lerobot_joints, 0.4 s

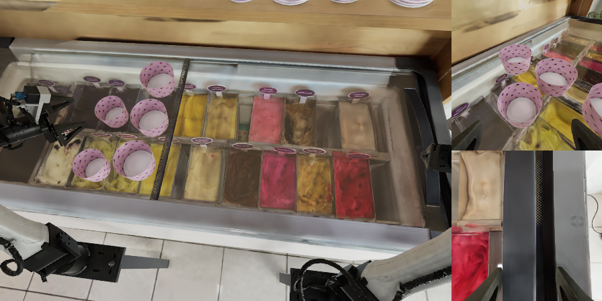R joints -45 120 75 -24 -20 -40, 364 -589 41, 49 0 -87, -1 -100 0, 56. L joints 39 109 62 -34 71 82, 361 394 139, 63 -71 -32, -75 -66 0, 93. Camera 28 -88 730, 40 9 -91, 11 -99 -5
{"right_j1.pos": -44.7, "right_j2.pos": 120.0, "right_j3.pos": 75.5, "right_j4.pos": -23.6, "right_j5.pos": -19.7, "right_j6.pos": -40.2, "right_grip.pos": 60, "left_j1.pos": 38.6, "left_j2.pos": 109.2, "left_j3.pos": 61.5, "left_j4.pos": -34.1, "left_j5.pos": 71.2, "left_j6.pos": 81.6, "left_grip.pos": 99}

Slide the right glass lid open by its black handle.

{"right_j1.pos": -44.0, "right_j2.pos": 121.0, "right_j3.pos": 73.4, "right_j4.pos": -19.9, "right_j5.pos": -19.7, "right_j6.pos": -39.2, "right_grip.pos": 59, "left_j1.pos": 38.6, "left_j2.pos": 109.2, "left_j3.pos": 61.5, "left_j4.pos": -34.1, "left_j5.pos": 71.2, "left_j6.pos": 81.6, "left_grip.pos": 100}
